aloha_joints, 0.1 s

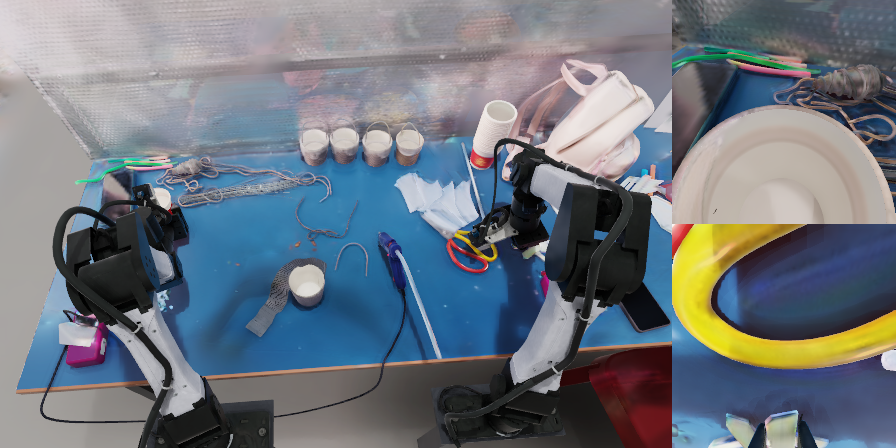R joints -15 114 76 -49 15 -112, 345 -399 18, -2 -25 -97, 99 10 -5, 16. L joints 20 123 48 53 5 2, 484 423 31, 90 24 -37, 26 -97 0, 62. Camera -95 36 828, 54 -2 -84, -7 -100 -1
[0.348, 2.141, 0.834, 0.920, 0.090, 0.031, 0.67, -0.268, 1.996, 1.328, -0.859, 0.259, -1.950, 0.17]

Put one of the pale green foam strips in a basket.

[0.348, 2.141, 0.834, 0.920, 0.090, 0.031, 0.65, -0.271, 1.990, 1.403, -0.915, 0.254, -1.953, 0.16]
